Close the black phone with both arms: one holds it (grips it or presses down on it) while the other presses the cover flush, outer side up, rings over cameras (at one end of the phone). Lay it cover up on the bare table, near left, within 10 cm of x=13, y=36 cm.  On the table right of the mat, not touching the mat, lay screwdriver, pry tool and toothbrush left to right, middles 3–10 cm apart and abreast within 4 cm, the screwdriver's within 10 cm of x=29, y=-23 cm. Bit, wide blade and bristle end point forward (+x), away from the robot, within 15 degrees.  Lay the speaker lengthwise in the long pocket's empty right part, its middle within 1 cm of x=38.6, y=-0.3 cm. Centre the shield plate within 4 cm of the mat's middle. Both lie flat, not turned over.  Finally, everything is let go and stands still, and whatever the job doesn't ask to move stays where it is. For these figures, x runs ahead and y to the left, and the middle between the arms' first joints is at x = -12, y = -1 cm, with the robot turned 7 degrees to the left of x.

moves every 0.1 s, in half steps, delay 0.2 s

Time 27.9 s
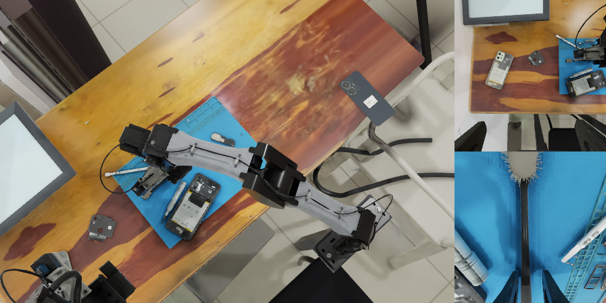C574 R463770315499600501431499572027 L437692243467587536574501567092

R507506498
R506506499
R506506499
R506506499
R506506499
R506506499
R506506499
R506506499
R506506499
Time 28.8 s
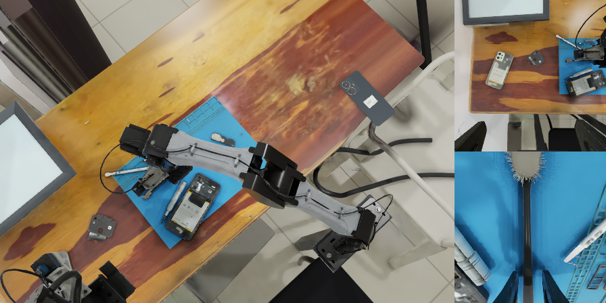C574 R463770314499600500431499573027 L437692243467587536574501567092

R504506498500500497473
R504506498500500497473
R502506501501500498492
R502506501501500498492
R502506501501500498492
R503504502
R503504502
R491452506506500512492
R481398509510500524492
R483360510512500528492
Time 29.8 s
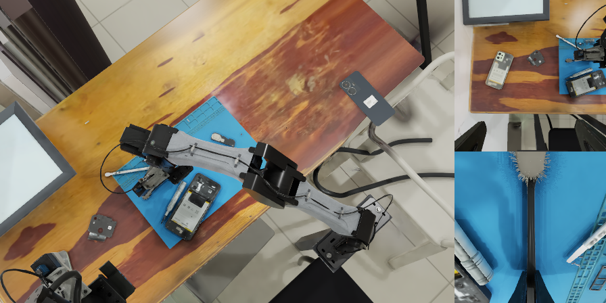C574 R463770314500600499431500573009 L437692243467587536574501567092

R473320513514500535492
R483332517512506534492
R485362524512510531492
R533396539506532522492
R579420558502552514492
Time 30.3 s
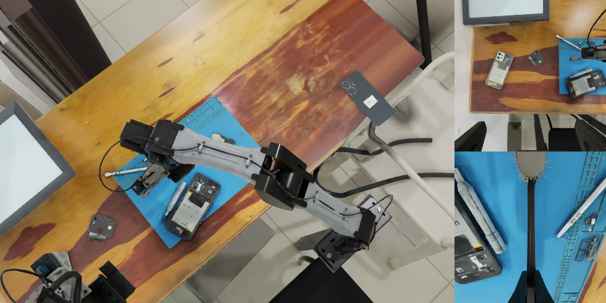C574 R464758314495600501432496573009 L437692243467587536574501567092

R617434580502574511492
R629440594505586511492
R635448593506592509492
R633456592507594510492
R631462595513594512492
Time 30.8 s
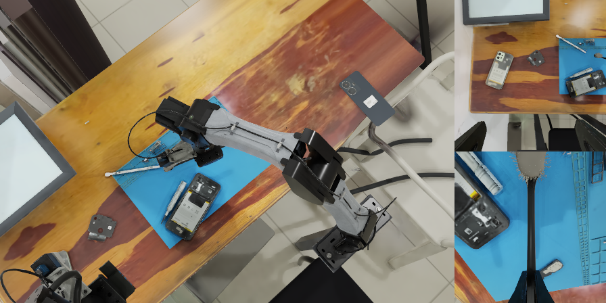C574 R487756324499600499465501594009 L437692243467587536574501567092

R629460601518594513492
R630454604521594515492
R632450608525594516492
R636448609528592516492
R637450607527592514492
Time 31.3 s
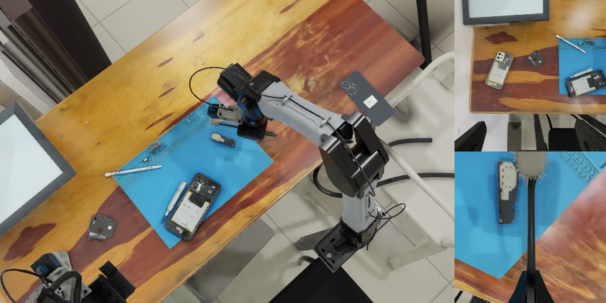C574 R517759341499600499527501596009 L437692243467587536574501567092

R625464596522582511492
R614480585519574509492
R582506560509554504492
R558532540501538498492
R531548518494520495492
